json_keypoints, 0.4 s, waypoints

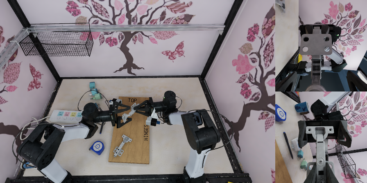R 319 -46 200, -13 99 1, 17 2 98, 16. L 285 -7 213, 7 -100 4, 17 5 99, 90. Camera -118 -52 883, 63 0 -77, -2 -100 -1
{"right": {"points": [334.0, -164.8, 199.1, 315.7, -46.1, 182.1, 321.9, -45.5, 217.5]}, "left": {"points": [276.7, 112.6, 208.4, 293.7, -4.5, 266.7, 275.5, -9.6, 158.8]}}

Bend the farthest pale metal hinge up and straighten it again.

{"right": {"points": [340.1, -170.8, 208.1, 329.6, -51.2, 199.6, 332.5, -51.2, 219.4]}, "left": {"points": [274.3, 150.5, 208.8, 290.4, 33.7, 268.0, 271.9, 27.9, 160.0]}}
